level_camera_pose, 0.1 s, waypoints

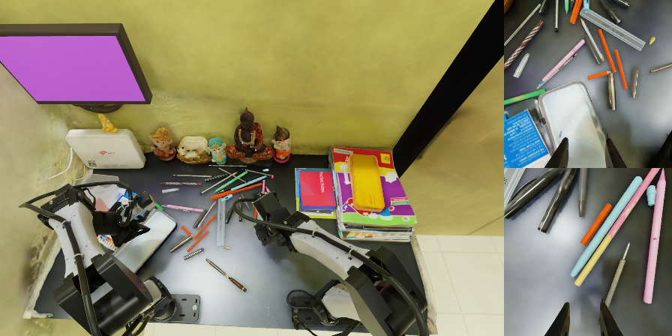R 27 855 317, -21 91 36, 87 1 49, 24. L -324 756 292, 44 85 29, 56 -1 -83, 31. Camera 906, -2 84 53, 100 2 0
R507714329479591536587501549024 L419689323544585529556499417031

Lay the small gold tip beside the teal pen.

R498709327468589532572501570030
